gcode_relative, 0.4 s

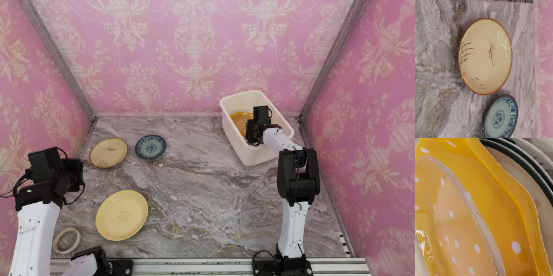R 563 -252 97, 67 7 -74, -74 -5 -67, 29. L 277 393 229, 69 22 -68, 71 -8 70, 29. Camera -109 -46 883, 62 0 -78, 0 -100 0

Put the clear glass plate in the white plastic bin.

T1 G91 G1 X-0.5 Y0.0 Z0.5 A-0.1 B0.2 C0.1 S29.7
T2 G91 G1 X0.0 Y0.0 Z0.0 A0.0 B0.0 C0.0 S29.4
